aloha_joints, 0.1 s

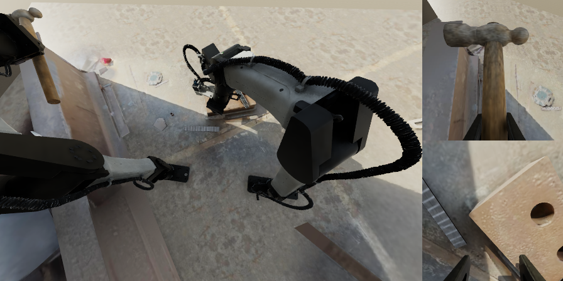R joints 39 114 91 -60 -5 -30, 305 37 82, 3 13 -99, 94 -35 -2, 51. L joints 49 90 99 -49 10 11, 308 540 330, 62 46 -63, 57 -82 -4, 24. Camera 57 1 565, 20 9 -98, 13 -99 -6
[0.858, 1.576, 1.724, -0.850, 0.167, 0.186, 0.25, 0.688, 1.996, 1.588, -1.051, -0.086, -0.528, 0.55]

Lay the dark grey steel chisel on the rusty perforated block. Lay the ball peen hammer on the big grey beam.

[0.935, 1.679, 1.787, -0.881, 0.257, 0.236, 0.00, 0.739, 1.935, 1.577, -1.080, -0.099, -0.579, 0.55]
